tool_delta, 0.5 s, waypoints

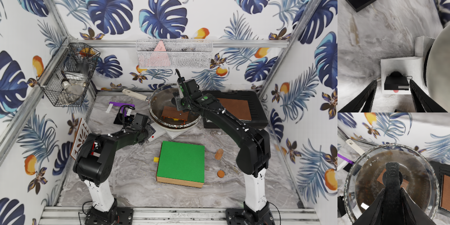R 65 670 614, -26 66 70, 94 1 34, 32. L -112 860 532, 19 82 54, 71 -49 51, 64. Camera 902, 1 78 62, 100 -1 0

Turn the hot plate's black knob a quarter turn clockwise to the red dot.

R482499525498494499468 L504506503498502500468
